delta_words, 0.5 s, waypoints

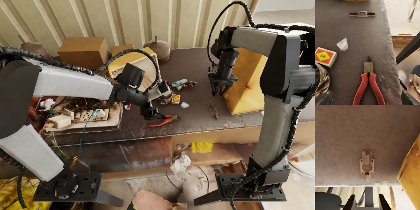R 272 463 434, 2 97 -22, 99 0 10, 30. L 17 469 357, 78 62 7, 10 -1 -99, 87. Camera 557, 0 78 62, 100 0 0

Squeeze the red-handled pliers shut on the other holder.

done
